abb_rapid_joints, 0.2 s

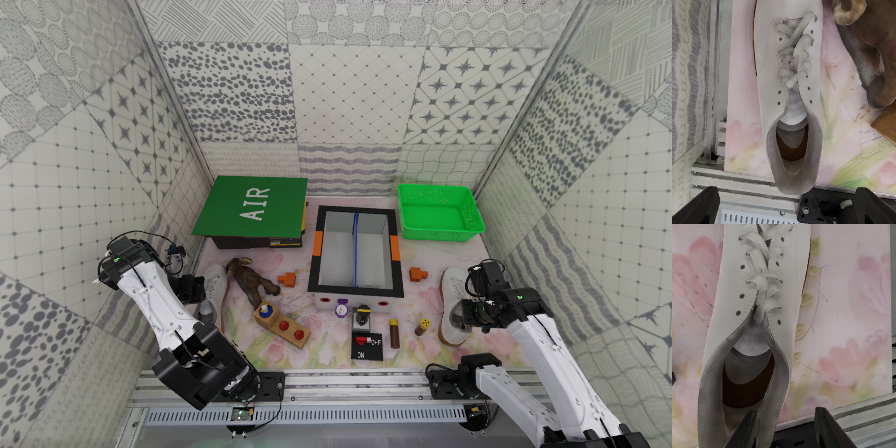R joints 7 46 47 -76 15 11, 144 -332 141, 25 -23 -94, -13 -97 20, 37. L joints 47 74 76 -82 6 38, 173 460 200, 18 2 -98, 14 -99 0, 85. Camera -132 80 886, 63 -2 -77, -1 -100 2
T_ROB_R: MoveAbsJ [7.1,46.5,46.6,-76.4,15.0,10.8], vmax, fine, tool0;
T_ROB_R: g_MoveTo 36.6;
T_ROB_L: MoveAbsJ [46.7,74.3,75.9,-82.5,6.3,37.7], vmax, fine, tool0;
T_ROB_L: g_MoveTo 84.9;

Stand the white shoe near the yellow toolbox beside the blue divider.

T_ROB_R: MoveAbsJ [6.0,46.9,44.5,-72.5,14.7,9.2], vmax, fine, tool0;
T_ROB_R: g_MoveTo 36.2;
T_ROB_L: g_MoveTo 85.5;
